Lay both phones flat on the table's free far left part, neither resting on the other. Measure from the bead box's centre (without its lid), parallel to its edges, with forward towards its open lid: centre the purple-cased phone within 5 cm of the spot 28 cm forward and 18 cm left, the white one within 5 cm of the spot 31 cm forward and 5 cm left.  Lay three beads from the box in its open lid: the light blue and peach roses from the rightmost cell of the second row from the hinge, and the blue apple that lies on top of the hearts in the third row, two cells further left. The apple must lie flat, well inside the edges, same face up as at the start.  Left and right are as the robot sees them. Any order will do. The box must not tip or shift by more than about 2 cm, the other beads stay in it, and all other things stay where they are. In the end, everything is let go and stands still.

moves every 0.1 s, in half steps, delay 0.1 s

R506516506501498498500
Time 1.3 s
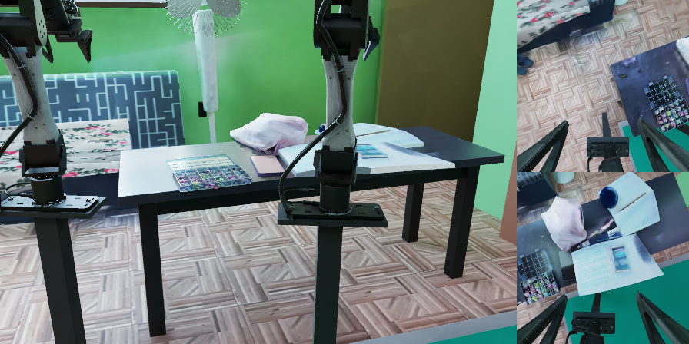C519 R555526543501587549600501495092 L381529557505590544600497493092

R515532510504496497500
R525552516506494497500
R527560517509492496500
R522556514509490496500
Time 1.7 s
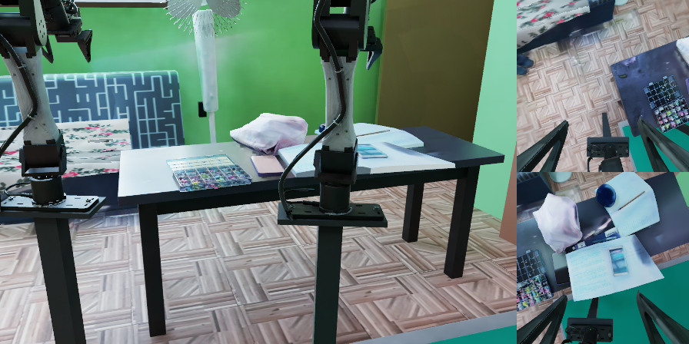C519 R560536547503586551600499495092 L381529557505590544600497493092

R520558513509488496500
R521560516511486497500
R523564517511486497500
R522566519509486496500
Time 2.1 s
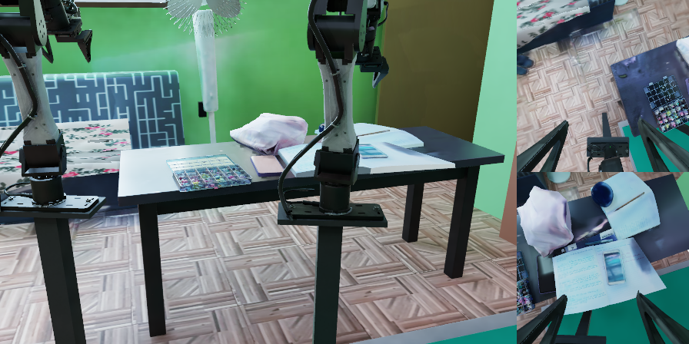C519 R566548550504584555600496499092 L381529557505590544600497493092

R521566521509486496500
R522566521509486496500
R522572521508486498500
R522578521505486498500
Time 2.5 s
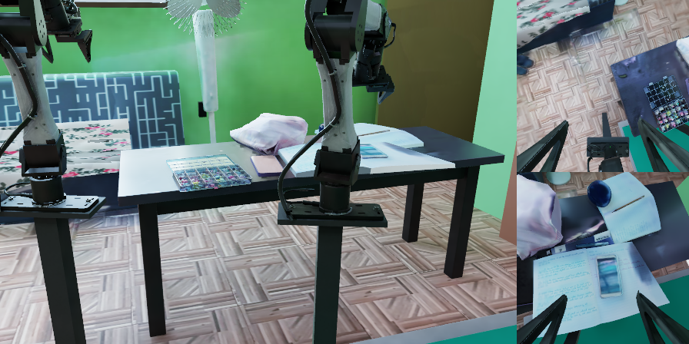C519 R571559554505580560600492503092 L381529557505590544600497493092

R521578521504486500500
R515572518504486502500
R511562513501488503500
R506552510500490504500
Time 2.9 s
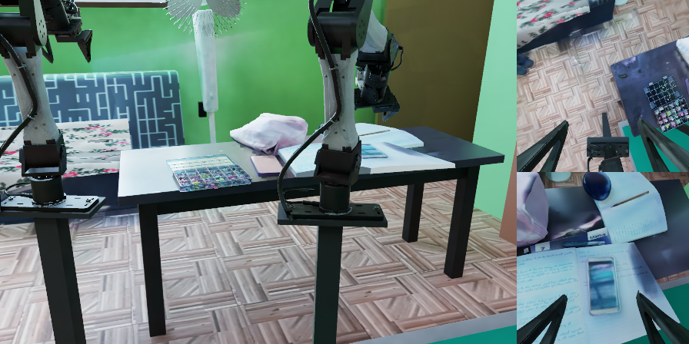C519 R576572557503579561599490507092 L381529557505590544600497493092

R504540509500492504500
R501526507503494504500
R499522506500494504500
R495522504499496506500
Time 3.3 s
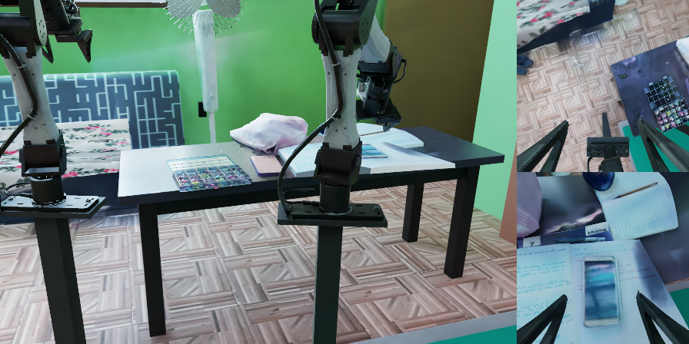C519 R577577558502580560599491509092 L381529557505590544600497493092

R497522505497496505500
R498520504497498505500
R498518504497498505500
R498518504499498506500
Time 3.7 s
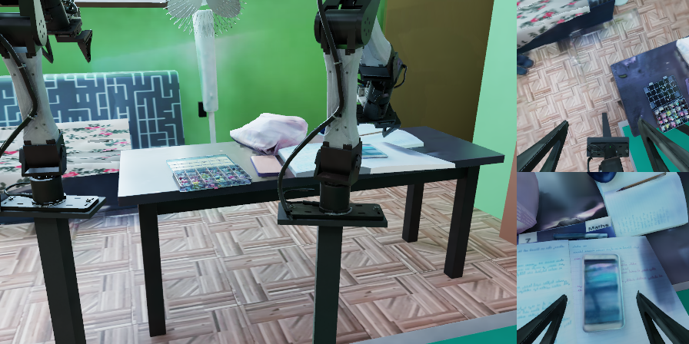C519 R576581558500582558599493510092 L381529557505590544600497493092

R497516505499498506500
R498510504
R498504504
R497500505
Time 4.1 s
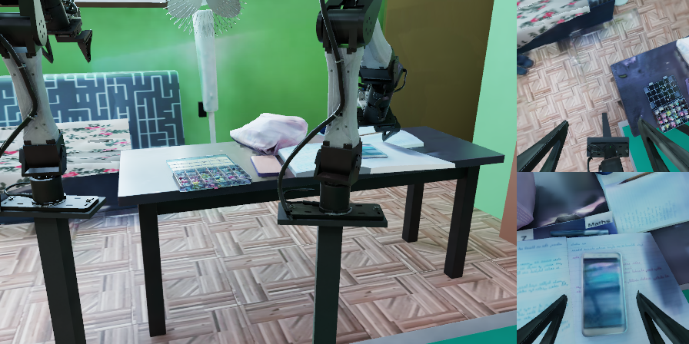C519 R576583558499583556599495510092 L381529557505590544600497493092

R497500505
R497500505
R497500505
R497500505
R500498504
hold
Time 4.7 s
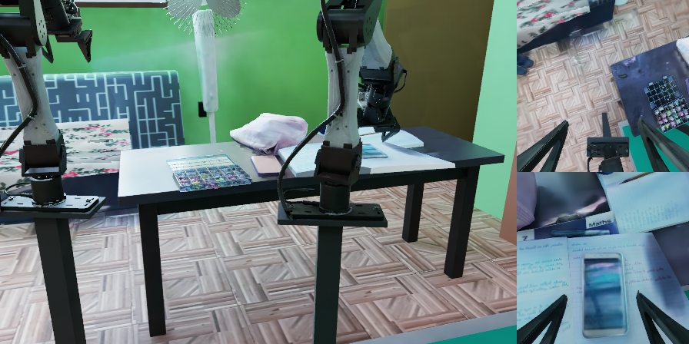C519 R576583558497582557599496511092 L381529557505590544600497493092

hold
R501498503
hold
hold
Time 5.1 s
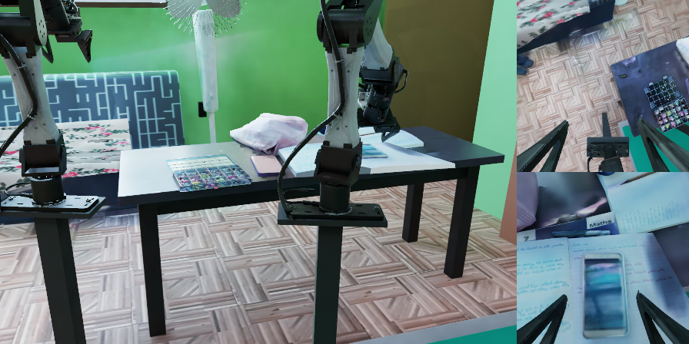C519 R576583558497582557599496511092 L381529557505590544600497493092

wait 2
R506506501497502496500
R512516500496504495500
R512524500492504498500
R509528496491504500500
R506524497491502500500
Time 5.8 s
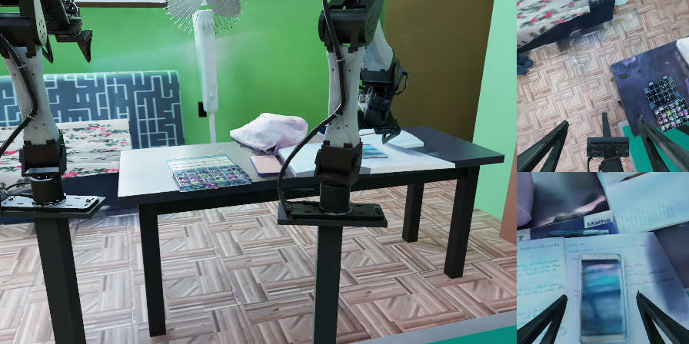C519 R577587559497583555599497510092 L381529557505590544600497493092

R506518497494502499500
R507516499
R507514499
R506514497495502497500
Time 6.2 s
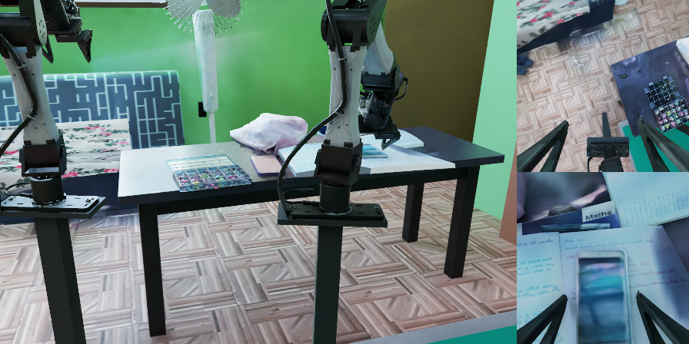C519 R577589559496584554599498510092 L381529557505590544600497493092

R503514495494502499500
R504514493494502499500
R503510495
R503506495496502498468
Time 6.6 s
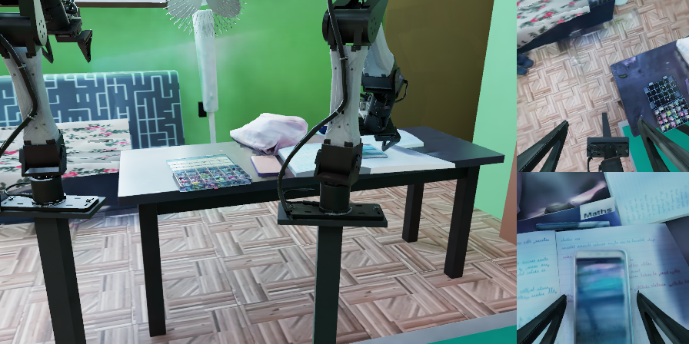C519 R577590559496585553599498510092 L381529557505590544600497493092

R503504495496502498468
R503504495496502498485
R503504495496502498486
R503504495496502498486
R503504495496502498486
R503504495
R502504496
R502504496
R502502496
R502504496
R502502496
R502502496
R502502496
R502502496
R502502496
R502502496
R501502498
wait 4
R503494499501500498490
R504484502505500496490
R502458501
R500434500
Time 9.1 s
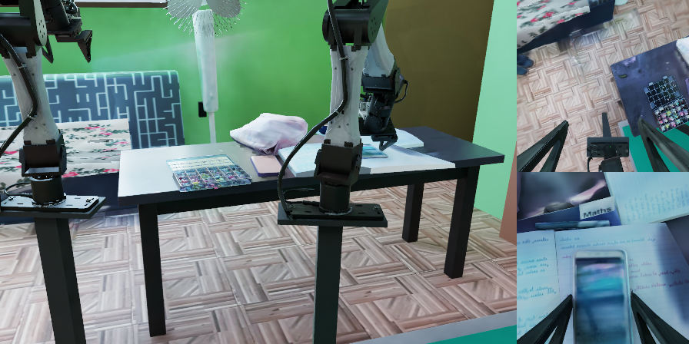C519 R577590558496585552599499510075 L381529557505590544600497493092

R481398505506498497490
R462366520514496496490
R441370536523492495490
R426392544528492495490
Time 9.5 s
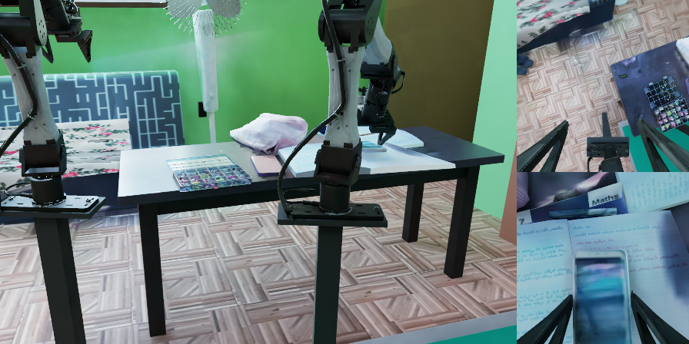C519 R572580554497589545599498511075 L381529557505590544600497493092

R415424531521494500490
R436448522516498504490
R436458517515500506490
R428464515513500505490
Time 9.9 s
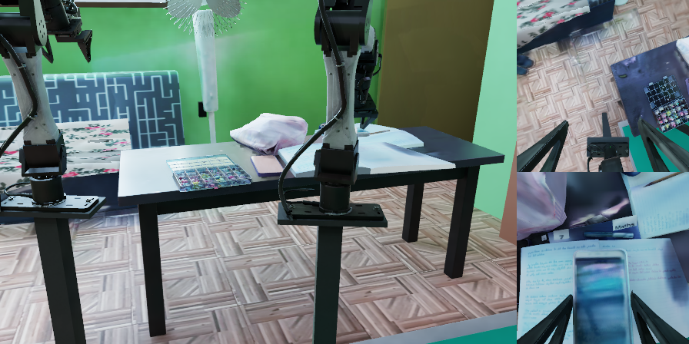C519 R561574557497588548599496515075 L381529557505590544600497493092

R407468511512496507490
R429472509512498507490
R430474507512500507490
R423476508511500509490
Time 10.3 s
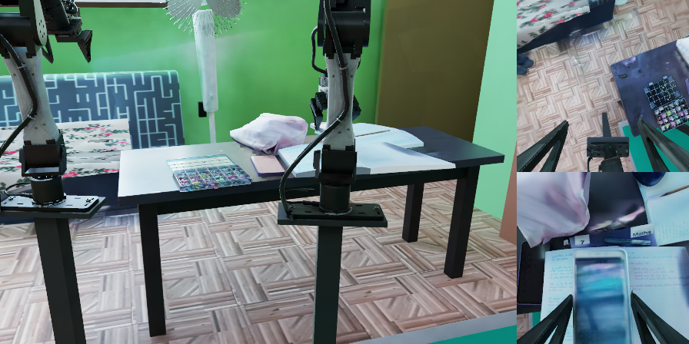C519 R550574557496588548598495519075 L381529557505590544600497493092

R407474508511496509490
R429472509513500509490
R432472508513500509490
R424472509511500509490
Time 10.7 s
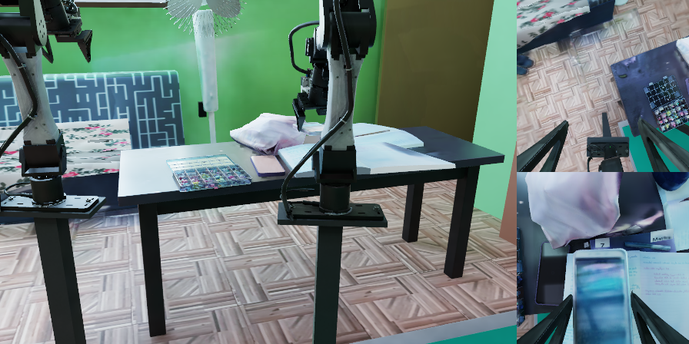C519 R538573557493588547597496522075 L381529557505590544600497493092

R407474508511498509490
R428472511513500509490
R430472514512502511490
R424474518510502510490
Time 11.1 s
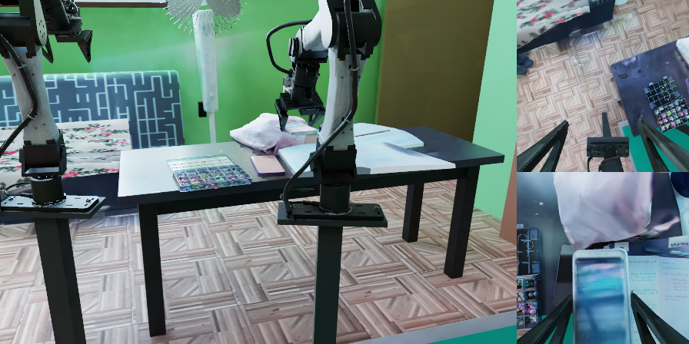C519 R526573556492588547597495525075 L381529557505590544600497493092

R405474519510498510490
R426470523512500511490
R424462531516500513490
R416458536516500513490
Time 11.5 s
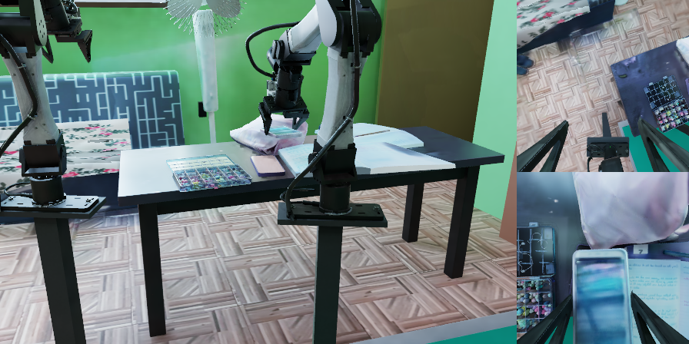C519 R515575555491589546596495528075 L381529557505590544600497493092

R398462535513498514490
R421464532513500514490
R423464533513500514490
R415464538513500514490
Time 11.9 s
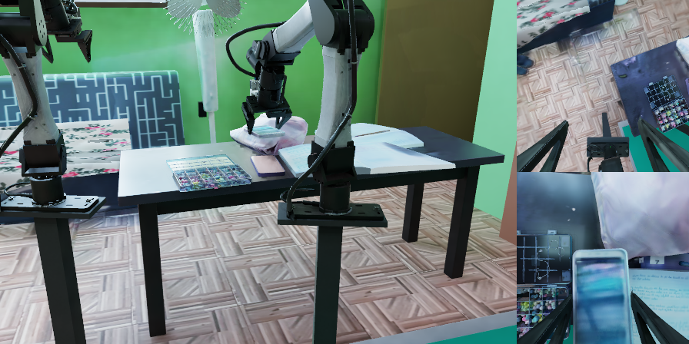C519 R504575557490588546595495531075 L381529557505590544600497493092

R395466541513496514490
R415466533512498516490
R419468535512498516490
R414466540512498516490
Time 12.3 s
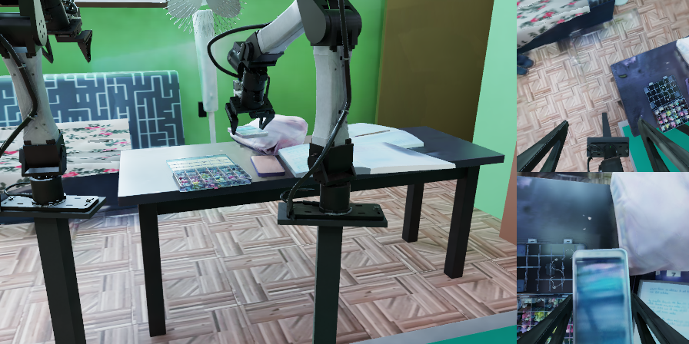C519 R493576560488588546594495534075 L381529557505590544600497493092

R397468546512496516490
R416468536512496516490
R417470539512496516490
R414470544512496516490
